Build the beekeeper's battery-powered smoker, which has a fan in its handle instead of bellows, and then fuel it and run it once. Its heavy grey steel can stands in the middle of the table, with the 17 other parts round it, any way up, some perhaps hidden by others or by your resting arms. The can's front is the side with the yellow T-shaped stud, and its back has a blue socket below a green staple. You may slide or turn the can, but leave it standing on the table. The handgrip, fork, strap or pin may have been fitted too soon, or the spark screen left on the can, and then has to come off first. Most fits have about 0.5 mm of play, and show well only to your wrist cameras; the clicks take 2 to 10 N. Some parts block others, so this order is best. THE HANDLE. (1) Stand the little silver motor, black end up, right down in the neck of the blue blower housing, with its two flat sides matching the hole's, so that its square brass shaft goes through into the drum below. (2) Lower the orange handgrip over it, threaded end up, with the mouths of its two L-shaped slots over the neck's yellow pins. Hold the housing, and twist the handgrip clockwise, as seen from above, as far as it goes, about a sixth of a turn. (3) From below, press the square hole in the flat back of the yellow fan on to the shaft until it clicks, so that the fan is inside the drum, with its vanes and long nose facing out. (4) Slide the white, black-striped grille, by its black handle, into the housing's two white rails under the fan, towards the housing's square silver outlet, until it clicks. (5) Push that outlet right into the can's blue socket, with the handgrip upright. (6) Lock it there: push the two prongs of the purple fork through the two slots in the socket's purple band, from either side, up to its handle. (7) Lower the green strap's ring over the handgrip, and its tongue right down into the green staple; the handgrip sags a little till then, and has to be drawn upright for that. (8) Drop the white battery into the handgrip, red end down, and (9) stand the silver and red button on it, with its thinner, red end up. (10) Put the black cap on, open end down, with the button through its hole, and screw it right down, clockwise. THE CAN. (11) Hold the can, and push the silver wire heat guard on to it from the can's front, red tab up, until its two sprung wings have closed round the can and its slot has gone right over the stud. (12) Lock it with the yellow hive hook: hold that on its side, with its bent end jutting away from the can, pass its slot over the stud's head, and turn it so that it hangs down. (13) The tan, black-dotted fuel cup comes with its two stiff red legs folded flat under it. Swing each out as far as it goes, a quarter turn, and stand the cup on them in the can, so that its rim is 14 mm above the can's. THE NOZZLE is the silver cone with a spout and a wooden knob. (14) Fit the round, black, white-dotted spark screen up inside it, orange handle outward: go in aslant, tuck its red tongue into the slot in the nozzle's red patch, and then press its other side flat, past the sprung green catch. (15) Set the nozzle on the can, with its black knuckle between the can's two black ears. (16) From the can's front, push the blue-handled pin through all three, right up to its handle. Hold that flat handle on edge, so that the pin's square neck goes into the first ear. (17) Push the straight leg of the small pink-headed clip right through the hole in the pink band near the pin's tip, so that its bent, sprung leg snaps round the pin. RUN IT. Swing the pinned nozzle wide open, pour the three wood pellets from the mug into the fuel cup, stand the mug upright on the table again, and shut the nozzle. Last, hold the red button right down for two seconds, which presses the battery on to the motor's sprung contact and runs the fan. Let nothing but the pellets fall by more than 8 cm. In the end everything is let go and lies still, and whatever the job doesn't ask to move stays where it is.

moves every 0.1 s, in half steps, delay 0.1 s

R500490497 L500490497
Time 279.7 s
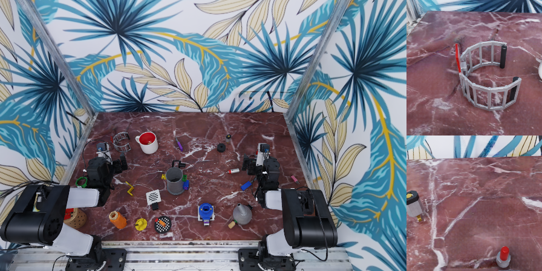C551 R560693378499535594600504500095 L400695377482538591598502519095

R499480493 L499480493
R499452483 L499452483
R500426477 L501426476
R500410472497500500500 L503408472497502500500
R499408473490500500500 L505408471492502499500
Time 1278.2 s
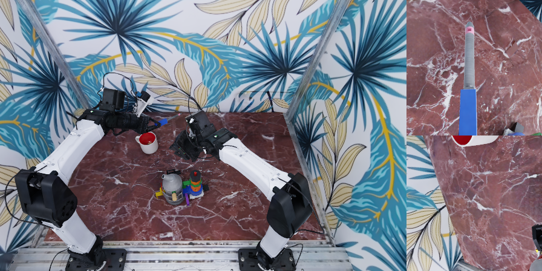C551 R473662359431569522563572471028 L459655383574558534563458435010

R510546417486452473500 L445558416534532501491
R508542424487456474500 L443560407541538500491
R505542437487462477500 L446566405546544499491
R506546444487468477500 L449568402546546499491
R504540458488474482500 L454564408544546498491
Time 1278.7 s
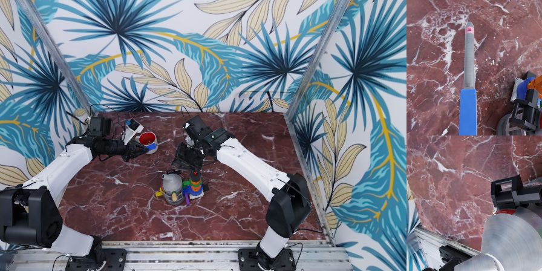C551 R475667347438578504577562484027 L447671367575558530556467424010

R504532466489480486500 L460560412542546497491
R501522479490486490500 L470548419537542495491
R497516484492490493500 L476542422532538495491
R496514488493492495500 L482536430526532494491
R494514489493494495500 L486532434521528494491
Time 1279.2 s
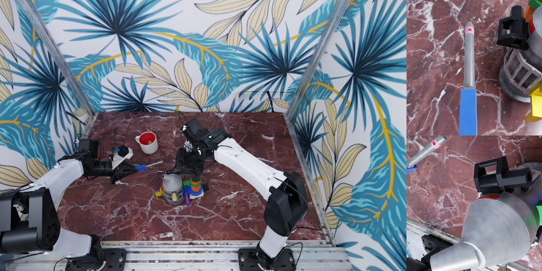C551 R477670342443582496582556489027 L435687352579556524537488408010

R495514491493494495500 L492528442514524491491
R495514491493494495500 L497526448508520491491
R495514491493494495500 L506520457501514489491
R495514491493494495500 L514512466498510488491
R495514491492494496500 L521504475497506487491
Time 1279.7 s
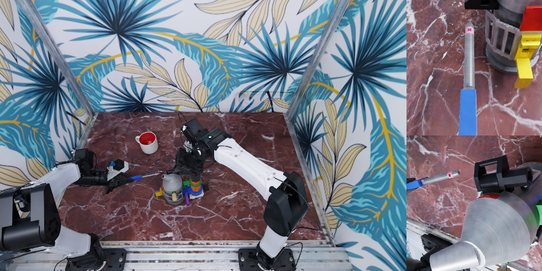C551 R477670342443582496582556490027 L431693345580556521525499403010

R497512493492496496500 L526500481494504487491
R498508494495498497500 L527498486494502487491
R499504496 L527494489494502487491
R497502497 L523492487491500486491
R497504497 L517490486491500486491
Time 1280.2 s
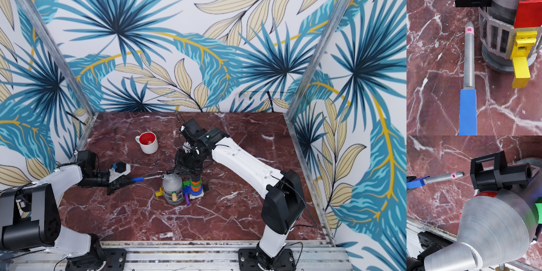C551 R476672341445583493583555490027 L433695345581556520523501403010

R497504497 L516490485491500486491
R499504498 L515490483491500486491
L515490483491500486491
L515490483491500486491
L515490483491500486491
L515490483491500486491
L513492484493500488491
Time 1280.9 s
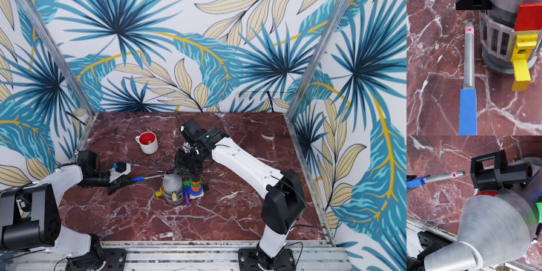C551 R476672341445583493583555490027 L433695345581555520523501403010

L511494488494500492491
L507494492496500495491
L505496496
L503496495
L502498496
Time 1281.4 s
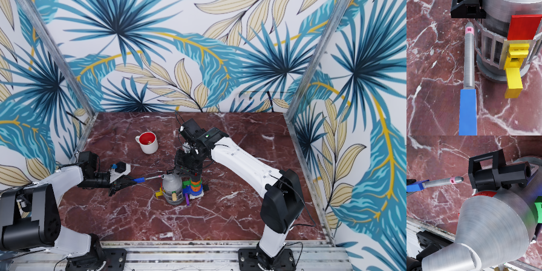C551 R476672341445583492584554489027 L435694343583552519524497403010

L502498496
L502498496
L502498496
L502498496
L502498496
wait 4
L506500501
L510500502
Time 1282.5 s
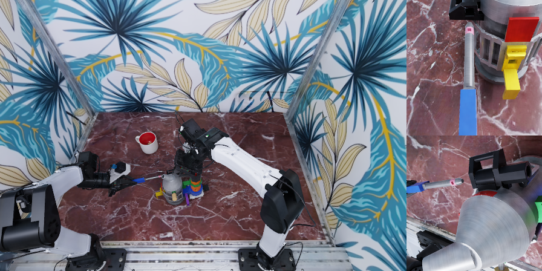C551 R476672341445583492583554489027 L435694343584552518524497403010

L514500504
L512498508504500502491
L506498511
L502500512
L498502510
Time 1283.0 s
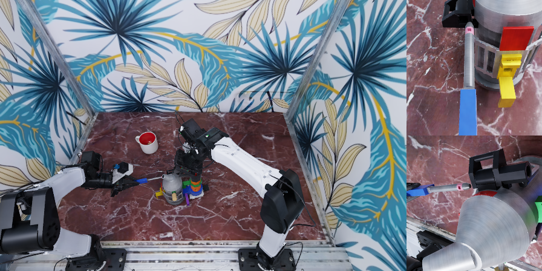C551 R476672341445583492583554489027 L437693342584551517522496403010

L498502507
L498502507
L498502507
L498502507
L498502507
L498502507
L497502505
L498502504
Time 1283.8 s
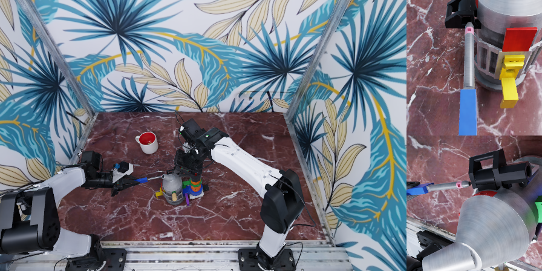C551 R476672341445583492583554489027 L437693343584551518523496403010

L497502503
L498502501
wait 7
L498504501
L498504501
hold
hold
hold
L501502502
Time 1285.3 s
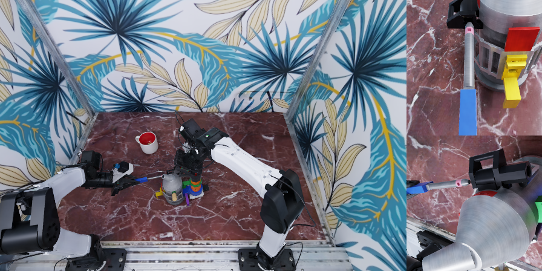C551 R476672341445583492583554489027 L437693343584551518523497403010

L505500503
L505500503
hold
hold
hold
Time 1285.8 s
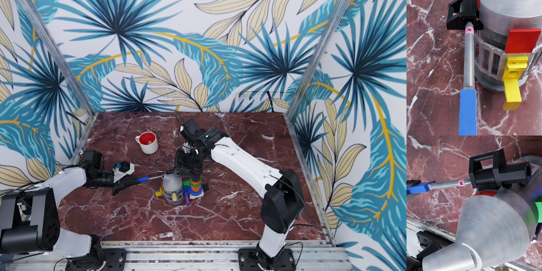C551 R476672341445583492583554489027 L438693344584552518523497403010

L504500502
L510500502
L510500502
L505498503
hold
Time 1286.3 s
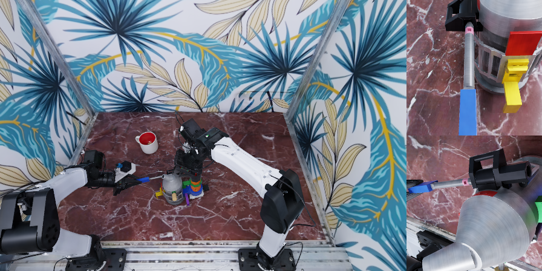C551 R476672341445583492583554489027 L439694344584552518523497403010

hold
L504498502
L510498502
L508498504
L504500502
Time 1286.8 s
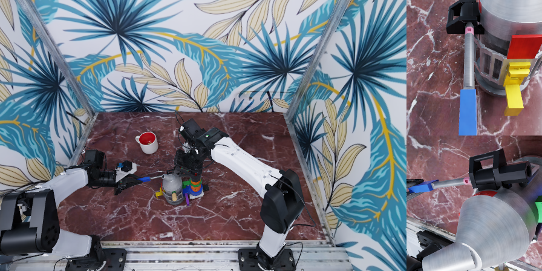C551 R476672341445583492583554489027 L440693344583552518523497403010

hold
hold
L506500501
L510498502
L508498501
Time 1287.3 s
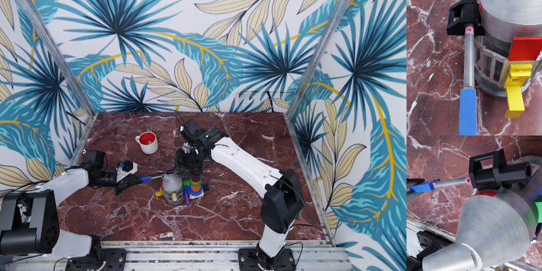C551 R476672341445583492583554489027 L441693344583552518523497403010

L506498501
hold
hold
hold
hold
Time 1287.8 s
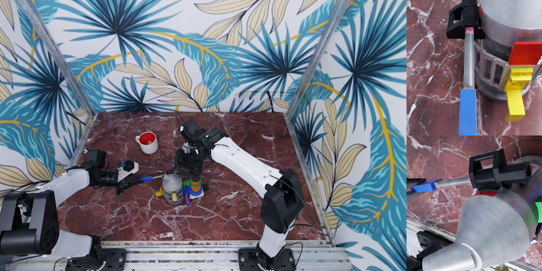C551 R476672341445583492583554489027 L442693345583552518523497403010

L506500501
L510500502
L515500503
L517498505
L518498503
L518498503
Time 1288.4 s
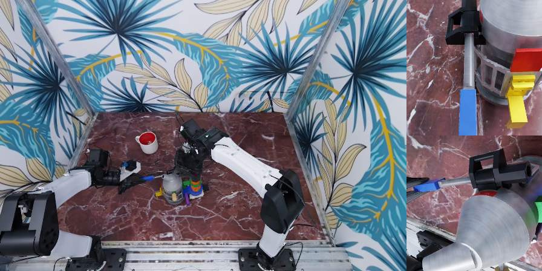C551 R476672341445583492583554489027 L444693345583552518523497403010

L518500503
L517500505
L517500505
L517498505
L513500503
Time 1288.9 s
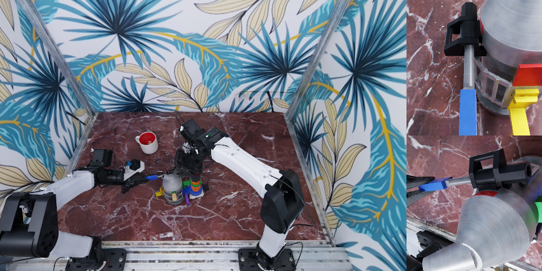C551 R476672341445583492583554489027 L447693346583552518523497403010

L507500502
hold
hold
hold
L507500502
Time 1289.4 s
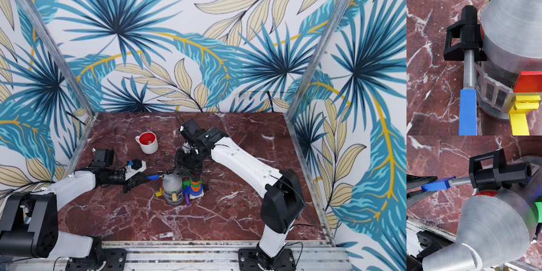C551 R476672341445583492583554489027 L448693346583552518523497403010

L513498503
L517498505
L517498505
L517500505
L517500505
